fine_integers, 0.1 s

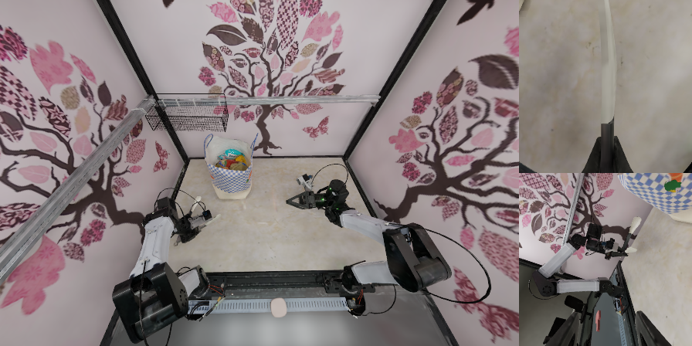R 265 -70 224, -1 100 -2, 41 -2 -91, 52. L 204 341 87, 22 -25 -94, -87 -49 -7, 9. Camera -55 63 798, 64 -1 -77, -2 -100 0
26524,-6988,22407,-15656,-3463,-3200,5173,20448,34128,8706,25810,-15209,4912,859

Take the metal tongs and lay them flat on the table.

26536,-6981,22403,-15654,-3466,-3203,5174,19602,34477,5619,25806,-15793,3770,0
